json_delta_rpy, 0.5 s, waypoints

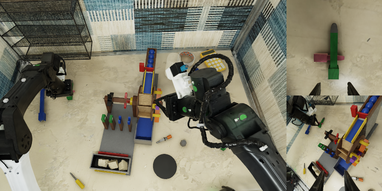R 295 -116 295, 52 57 -63, 43 -82 -39, 33. L 480 289 55, 21 0 -98, 4 -100 1, 44. Camera 19 -46 827, 49 -2 -87, -5 -100 -1

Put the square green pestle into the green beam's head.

{"right": {"grip": 0.36}, "left": {"position": {"x": 4.5, "y": 2.5, "z": -28.7}, "rotation": {"roll": -0.5, "pitch": -0.7, "yaw": 0.1}, "grip": 0.46}}
